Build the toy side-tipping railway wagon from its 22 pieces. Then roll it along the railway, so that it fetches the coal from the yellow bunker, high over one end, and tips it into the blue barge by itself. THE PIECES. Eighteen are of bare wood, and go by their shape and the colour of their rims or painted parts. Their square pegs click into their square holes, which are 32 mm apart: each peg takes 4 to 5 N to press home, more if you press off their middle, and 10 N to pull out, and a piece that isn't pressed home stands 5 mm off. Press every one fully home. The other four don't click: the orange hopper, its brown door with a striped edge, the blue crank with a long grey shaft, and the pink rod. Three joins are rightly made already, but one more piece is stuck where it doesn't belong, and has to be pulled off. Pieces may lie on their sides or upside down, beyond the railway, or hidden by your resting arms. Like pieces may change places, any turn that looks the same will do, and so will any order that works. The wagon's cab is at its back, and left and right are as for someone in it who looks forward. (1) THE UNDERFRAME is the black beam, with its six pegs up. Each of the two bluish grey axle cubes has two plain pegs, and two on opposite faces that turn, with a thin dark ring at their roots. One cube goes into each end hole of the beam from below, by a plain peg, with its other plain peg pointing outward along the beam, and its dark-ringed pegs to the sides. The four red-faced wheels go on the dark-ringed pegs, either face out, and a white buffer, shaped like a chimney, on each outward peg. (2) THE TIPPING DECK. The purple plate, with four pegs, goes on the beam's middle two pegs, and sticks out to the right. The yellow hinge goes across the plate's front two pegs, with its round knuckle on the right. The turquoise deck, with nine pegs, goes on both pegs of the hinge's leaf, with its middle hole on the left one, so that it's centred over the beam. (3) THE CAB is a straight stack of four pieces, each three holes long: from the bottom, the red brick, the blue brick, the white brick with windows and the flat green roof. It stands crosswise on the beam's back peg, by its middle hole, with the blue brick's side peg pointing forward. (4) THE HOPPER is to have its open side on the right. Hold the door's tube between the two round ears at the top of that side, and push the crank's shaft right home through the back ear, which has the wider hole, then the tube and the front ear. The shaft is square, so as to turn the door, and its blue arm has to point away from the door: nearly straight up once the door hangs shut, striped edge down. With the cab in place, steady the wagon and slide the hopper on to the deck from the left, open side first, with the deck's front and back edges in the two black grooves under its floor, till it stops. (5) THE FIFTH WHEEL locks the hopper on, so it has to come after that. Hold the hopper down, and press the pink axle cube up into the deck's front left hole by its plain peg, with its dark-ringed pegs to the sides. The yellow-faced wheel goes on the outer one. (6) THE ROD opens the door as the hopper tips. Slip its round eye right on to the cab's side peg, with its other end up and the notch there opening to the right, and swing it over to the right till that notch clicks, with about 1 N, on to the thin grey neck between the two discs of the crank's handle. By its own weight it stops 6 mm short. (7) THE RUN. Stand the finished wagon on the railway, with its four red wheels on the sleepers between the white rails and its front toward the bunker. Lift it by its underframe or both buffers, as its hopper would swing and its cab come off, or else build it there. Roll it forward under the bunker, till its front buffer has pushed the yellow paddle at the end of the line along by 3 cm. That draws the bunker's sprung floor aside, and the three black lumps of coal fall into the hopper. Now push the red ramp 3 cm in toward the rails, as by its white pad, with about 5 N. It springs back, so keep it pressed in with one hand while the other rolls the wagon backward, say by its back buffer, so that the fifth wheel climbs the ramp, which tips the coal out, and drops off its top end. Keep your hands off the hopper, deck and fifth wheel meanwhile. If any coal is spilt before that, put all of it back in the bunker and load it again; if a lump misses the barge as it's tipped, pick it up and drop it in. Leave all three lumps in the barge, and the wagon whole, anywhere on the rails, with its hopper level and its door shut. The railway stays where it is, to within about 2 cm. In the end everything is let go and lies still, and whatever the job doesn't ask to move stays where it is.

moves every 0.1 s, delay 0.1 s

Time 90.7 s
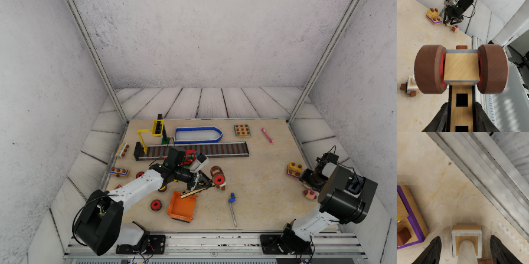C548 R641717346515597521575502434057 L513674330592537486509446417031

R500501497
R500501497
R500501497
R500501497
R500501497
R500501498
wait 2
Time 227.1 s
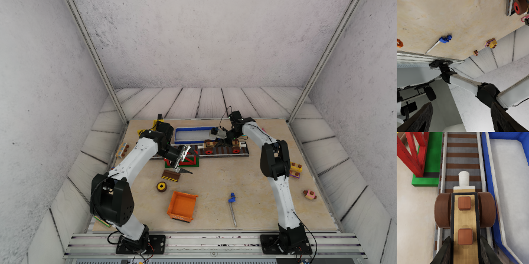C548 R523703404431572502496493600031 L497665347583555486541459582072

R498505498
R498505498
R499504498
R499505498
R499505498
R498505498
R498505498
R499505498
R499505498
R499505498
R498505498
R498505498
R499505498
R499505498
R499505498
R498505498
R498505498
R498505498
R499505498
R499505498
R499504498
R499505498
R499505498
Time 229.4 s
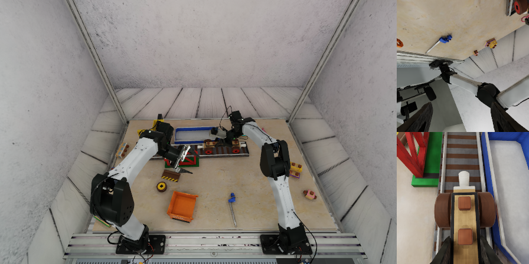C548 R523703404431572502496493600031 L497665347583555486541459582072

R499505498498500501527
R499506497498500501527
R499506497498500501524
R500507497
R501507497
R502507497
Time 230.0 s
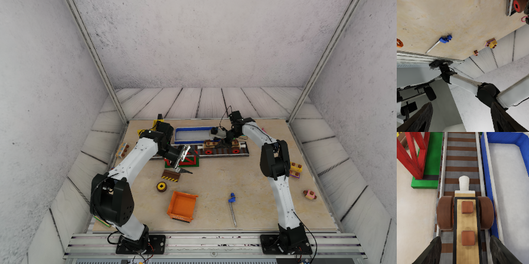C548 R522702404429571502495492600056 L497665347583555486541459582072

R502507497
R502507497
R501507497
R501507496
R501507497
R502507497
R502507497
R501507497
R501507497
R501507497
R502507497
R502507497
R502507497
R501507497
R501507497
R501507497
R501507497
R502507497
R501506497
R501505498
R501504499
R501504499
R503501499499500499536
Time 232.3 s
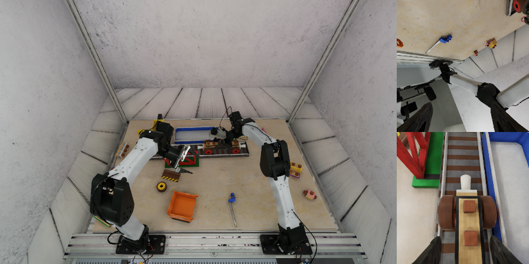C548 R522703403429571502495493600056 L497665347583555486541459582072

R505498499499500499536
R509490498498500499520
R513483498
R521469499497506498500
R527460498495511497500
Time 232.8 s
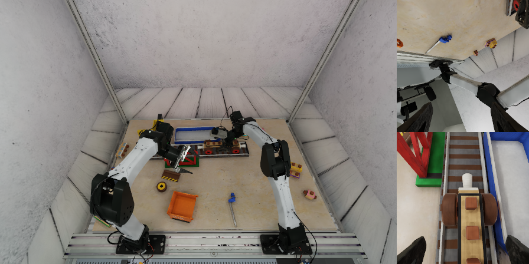C548 R524702403430571500496495600092 L497665347583555486541459582072

R536447493490521494500
R543431490487529491500
R549430488485538489500
R553440485481543488500
R554464485478546488500
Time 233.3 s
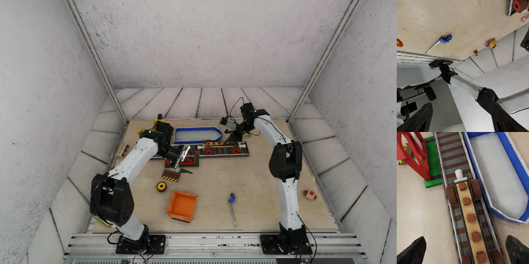C548 R537685401435576509523508597092 L497665347583555486541459582072

R554485486475548488500
R554500487474549489500
R554504489475550489500
R554500489478550489500
R554494489481551489500
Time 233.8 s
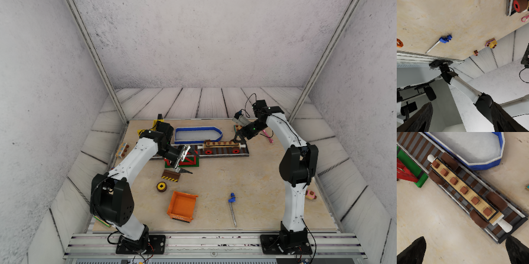C548 R555682396452586515571529564092 L497665347583555486541459582072

R554491486484551488500
R554490484485552488500
R554490482487552488500
R554491482488553488500
R555491480490553488500
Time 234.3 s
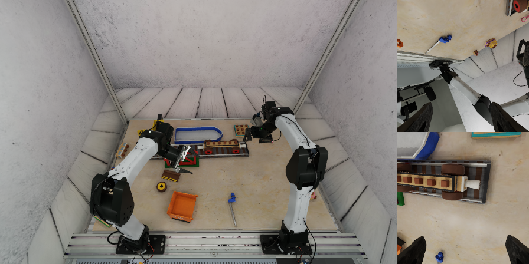C548 R572683391471594516596528506092 L497665347583555486541459582072

R555490479491554487500
R555488476493554487500
R555487475495554486500
R554486473496554485500
R554485472497554484500
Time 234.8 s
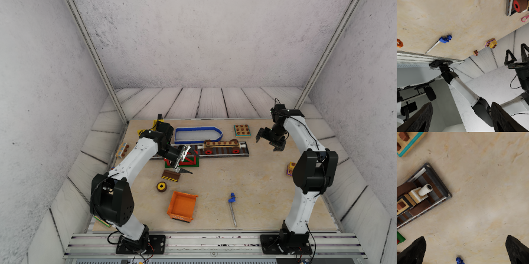C548 R588684384491599514583516446092 L497665347583555486541459582072

R554484471499554484500
R554484468500555483500
R554488468501555481500
R553493470501554480500
R553509475500553479500
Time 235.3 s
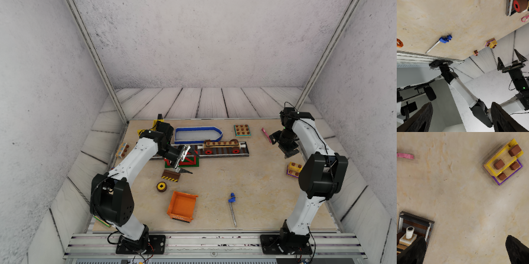C548 R603683375511599508535504407092 L497665347583555486541459582072

R554521479498553478500
R553535484498549477500
R551547488497545476500
R544548488497535479500
R538540490499526481500
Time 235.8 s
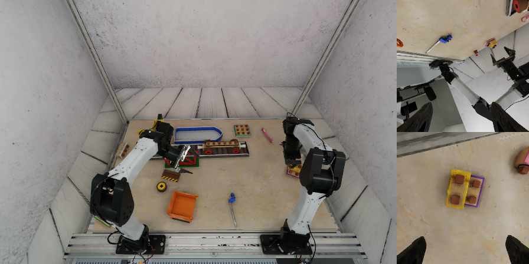C548 R617697369528595490478496403092 L497665347583555486541459582072

R530523494501516484500
R524512497501509486500
R518503499501504489500
R515499497499502490500
R514497495498502491500
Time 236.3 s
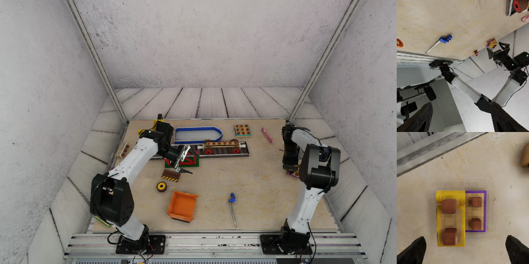C548 R623708368534593486462500408092 L497665347583555486541459582072

R514496494497501491500
R513496493497501492500
R513496492496501492500
R513496492496501492500
R513496492496501492500
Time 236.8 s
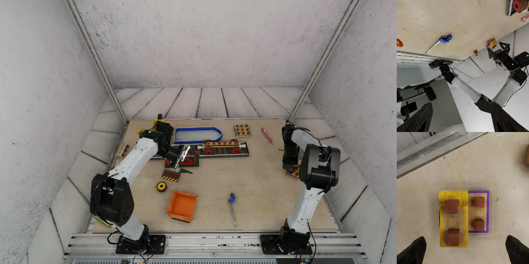C548 R623708369534593487461501408092 L497665347583555486541459582072

R513496492496501492500
R513496492496501492500
R513496492496501492500
R511496492496501493500
R508497493496501494500
R505498494497500496500
R503498495498500498500
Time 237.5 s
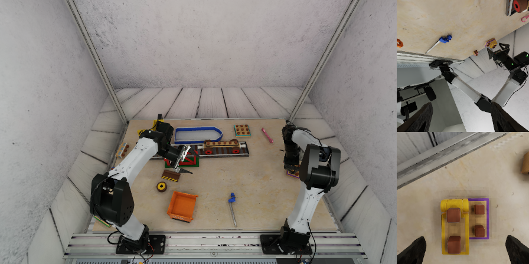C548 R626707368539591485460502408092 L497665347583555486541459582072

R502498496
R502498496
R502498497
R502498497
R502498497
R502498497
R501498497
R501498497
R501498497
R501498497
R504506496
R506513495
R507516496
R507515500
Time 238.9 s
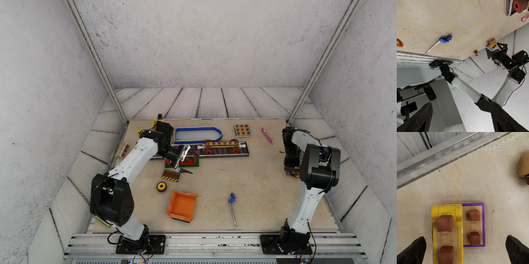C548 R626710365539590482459500409092 L497665347583555486541459582072

R507513503
R506512504501499499500
R505511504
R504509503
R504508502
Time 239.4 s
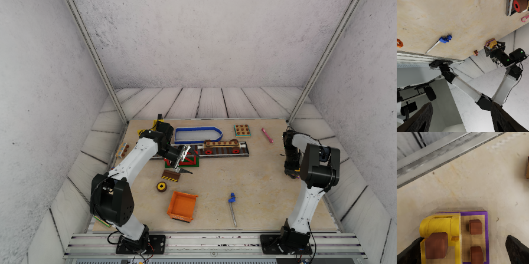C548 R628714364539590482458500409092 L497665347583555486541459582072

R504508502
R505509502
R504508502
R503505502
R502503503
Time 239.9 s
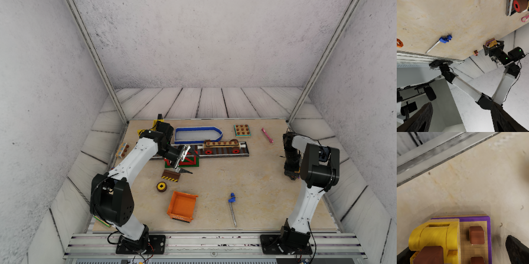C548 R629717364539590482458500409092 L497665347583555486541459582072

R502501503
R502501502
R502501502
R502501502
R502501502
R502501502
R502501502
R501501502
hold
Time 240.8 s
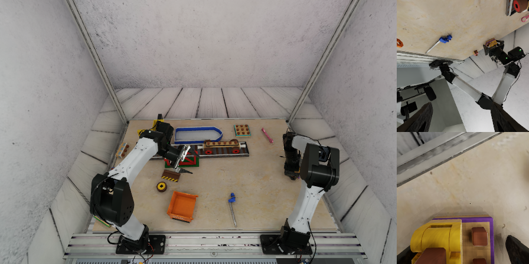C548 R629717364539590483459501409092 L497665347583555486541459582072

hold
hold
hold
R500500501500500500460
R500500501500500500460
R500499501500500500460
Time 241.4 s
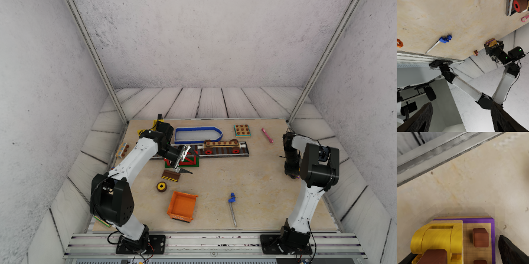C548 R629718364540590483459501409069 L497665347583555486541459582072

R500499501500500500460
R500499501500500500460
R500499501500500500460
R500496501
R500493501
R500484501
R500476501
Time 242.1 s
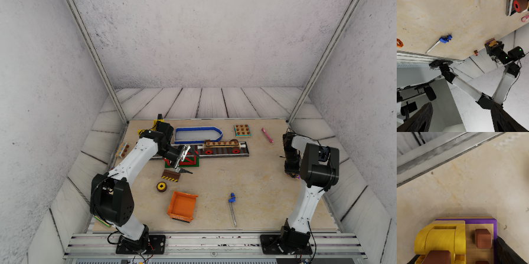C548 R629718364540590483459500409063 L497665347583555486541459582072

R494467510500494501490
R489462518501489502490
R475459533502478503490
R461460544502469505490
R445461552502460506490
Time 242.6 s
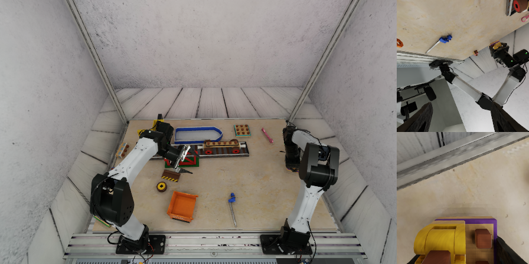C548 R627709371541590488471500404063 L497665347583555486541459582072

R437464554501456507490
R432468549500454507490
R429472545498453506490
R426475539498452505490
R423475538499451505490
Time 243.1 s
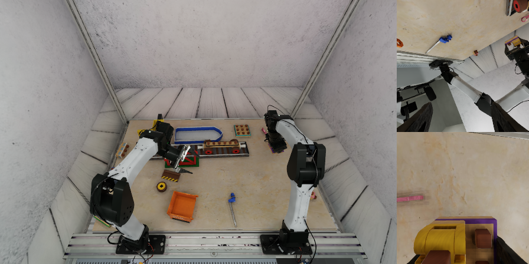C548 R604696392537592513526503403063 L497665347583555486541459582072

R419478533499451504490
R416480532500451503490
R412484526500450502490
R410487522501450501490
R408487516502450500490
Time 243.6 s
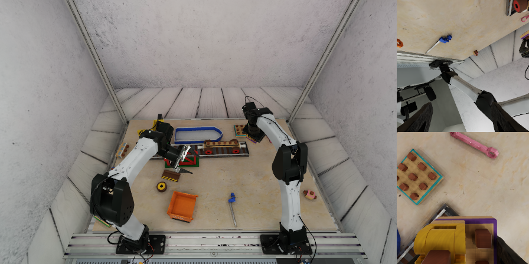C548 R573689405523592530577501436063 L497665347583555486541459582072

R408485513503451500490
R413488508504455500490
R420491504505458501490
R440501501504468501490
R454506504505476503490
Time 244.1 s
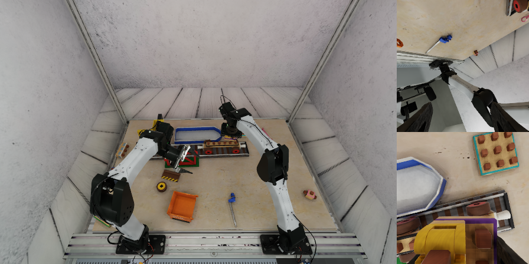C548 R542688407507592539599497487063 L497665347583555486541459582072

R470508507505485505490
R481509507504492505490
R486498508505495506490
R486489510506497507490
R487486509506497508490
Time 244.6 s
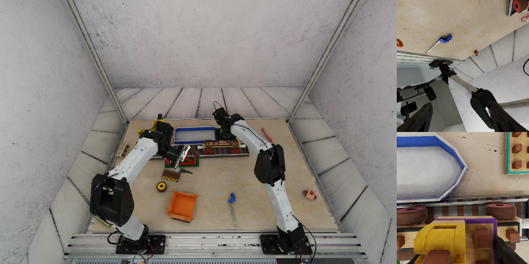C548 R536695406504592539600495502063 L497665347583555486541459582072

R487486507505498507490
R487486506505498507490
R488485506504498507490
R488485506504498507490
R488485506504498507490
R488485506504498507490
R488485506504498507490
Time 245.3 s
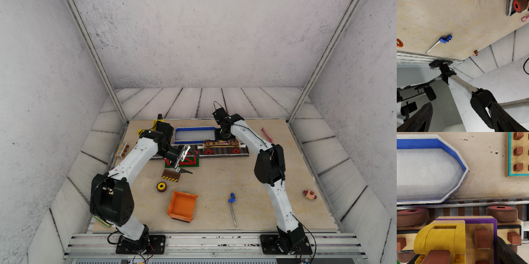C548 R536695407503592539600495503063 L497665347583555486541459582072

R489486506504499506490
R492488505504499505490
R495491504503500503490
R497493502502500502490
R497494501
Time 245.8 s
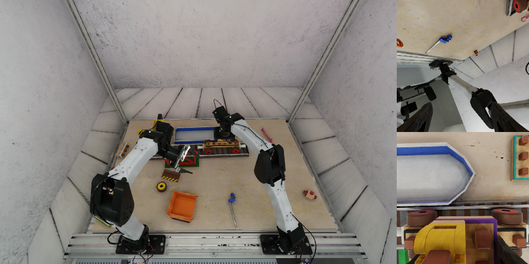C548 R533693408499591541600500504063 L497665347583555486541459582072

R498494501
R498494502
R498494502
R498494501
R498494501
R498494501
R498494502
R498494502
R499494502
R499494501
R499497502
R499500502
R499502502
R500505501
R501507500
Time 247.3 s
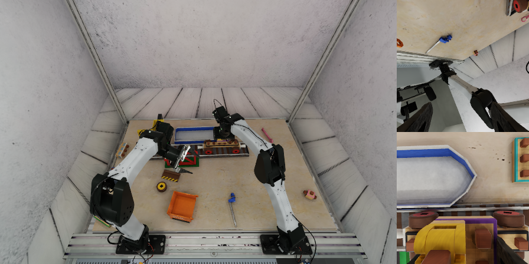C548 R533694409498591542600500504063 L497665347583555486541459582072

R501506500
R502505500
R502502501
R502501500
R502499500
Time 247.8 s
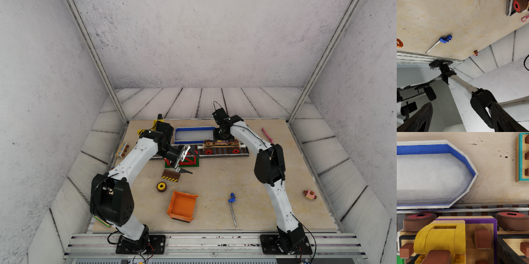C548 R533697409498591542600500504063 L497665347583555486541459582072

R502497500
R502496500
R502497500
R502496499
R503497499
R503497499
R503496499
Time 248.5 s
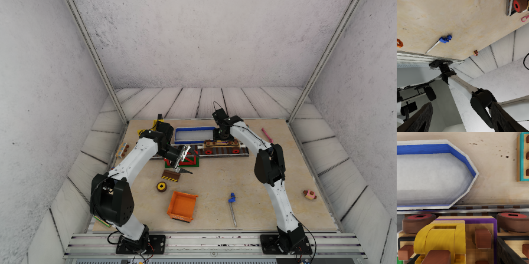C548 R533697409498591542600500504063 L497665347583555486541459582072

R502496499
R502495499
R502496499
R502496499
R502496499
R502495499
R502495499
R502495499
R502495499
R502496499
R502496499
R502495499
R503496499
R503496499
R502495499
R503496498
R502496498
R500496498501499500490
R498495498
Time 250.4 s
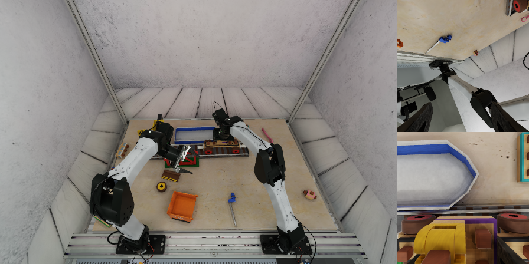C548 R533698409498591542600501504063 L497665347583555486541459582072

R501495498
R504496498
R504496498
R503495497
R503496497
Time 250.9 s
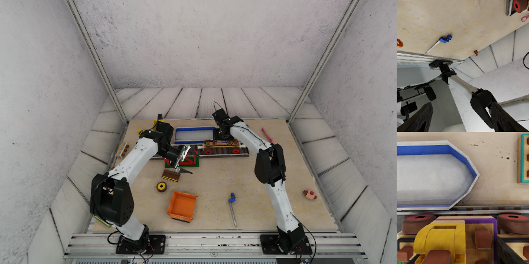C548 R533698410497590543600501505063 L497665347583555486541459582072

R503496497
R503496497
R503496497
R503496497
R503496497
R503496497
R503496498
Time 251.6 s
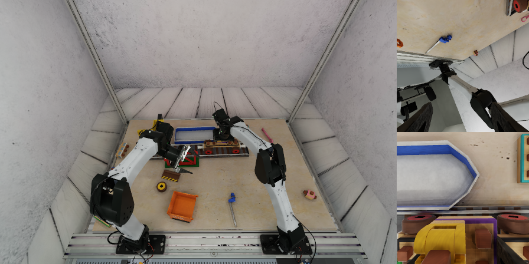C548 R533698409497590543600501505063 L497665347583555486541459582072

R502496499
R501495500
R500495499
R500495499
R500495499
R500495499
R500495499
R500495499
R500495499
R500496499
